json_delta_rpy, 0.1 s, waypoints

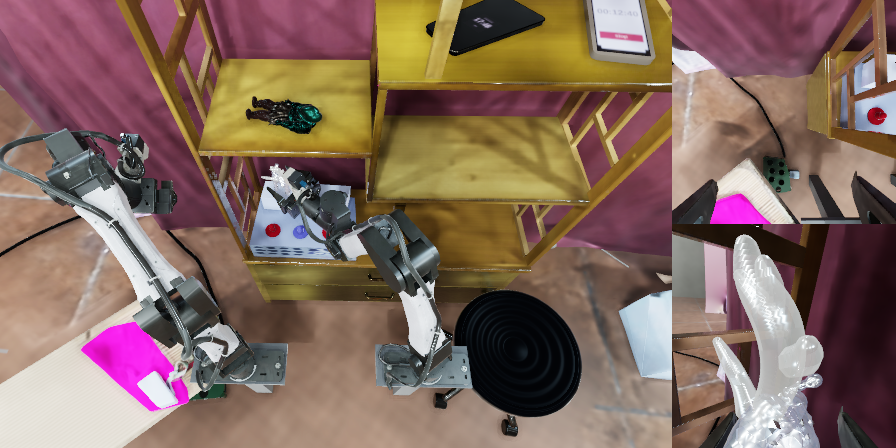R 417 140 183, 64 77 10, 75 -64 16, 66. L 275 381 311, 49 -1 -87, -1 -100 0, 92. Camera -163 -16 983, 49 1 -87, 2 -100 -1

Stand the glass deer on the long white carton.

{"right": {"position": {"x": 0.3, "y": 0.2, "z": 0.8}, "rotation": {"roll": 0.0, "pitch": -0.1, "yaw": 0.0}, "grip": 0.73}, "left": {"position": {"x": 0.2, "y": 0.0, "z": 0.4}, "rotation": {"roll": 0.1, "pitch": -0.1, "yaw": 0.0}}}
